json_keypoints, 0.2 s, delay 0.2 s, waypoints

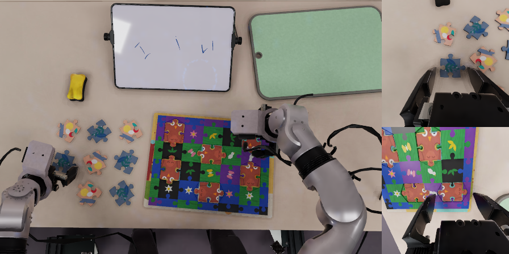R 334 -147 28, 2 28 -96, 100 -8 0, 78. L 276 309 19, 53 -15 -83, -27 -96 0, 66. Camera 151 -1 859, 24 0 -97, -2 -100 -1
{"right": {"points": [331.2, -180.4, 142.8, 285.1, -142.9, 27.7, 382.2, -151.1, 27.4]}, "left": {"points": [212.3, 326.5, 119.1, 264.8, 267.4, 19.2, 288.1, 349.9, 19.4]}}

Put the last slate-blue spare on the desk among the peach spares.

{"right": {"points": [330.2, -200.1, 184.0, 283.6, -161.2, 69.7, 380.5, -170.1, 68.5]}, "left": {"points": [193.5, 332.5, 160.9, 245.7, 272.1, 61.5, 269.2, 354.8, 60.8]}}
